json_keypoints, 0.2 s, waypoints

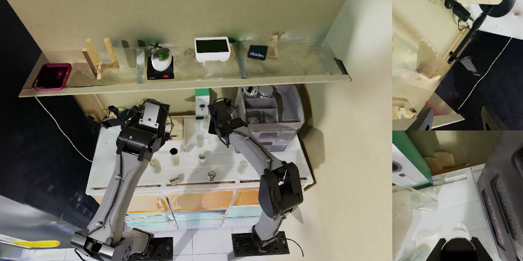R 443 -104 120, 61 -11 -78, -22 -97 -4, 31. L 336 233 315, 66 56 -50, -74 36 -57, 58. Camera -86 33 903, 55 -3 -84, -5 -100 0
{"right": {"points": [369.4, -91.2, 213.7, 448.8, -79.3, 120.9, 437.4, -128.9, 118.7]}, "left": {"points": [257.3, 164.8, 374.6, 307.6, 246.7, 293.0, 365.0, 218.5, 336.8]}}

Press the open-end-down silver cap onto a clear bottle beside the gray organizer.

{"right": {"points": [367.2, -92.4, 213.1, 441.7, -95.1, 118.6, 437.2, -114.6, 117.7]}, "left": {"points": [257.1, 164.9, 374.6, 307.4, 246.9, 292.8, 365.1, 218.5, 337.2]}}
